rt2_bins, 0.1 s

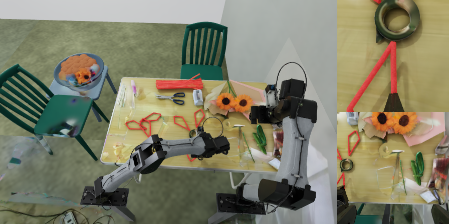R 273 -353 317, 46 1 -89, 1 -100 0, 92. L 242 -121 39, 42 10 -90, 9 -99 -7, 2. Camera -185 1 985, 57 3 -82, 5 -100 -1

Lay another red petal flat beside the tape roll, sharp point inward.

0 128 128 128 128 128 128 0 128 128 127 129 127 128 255
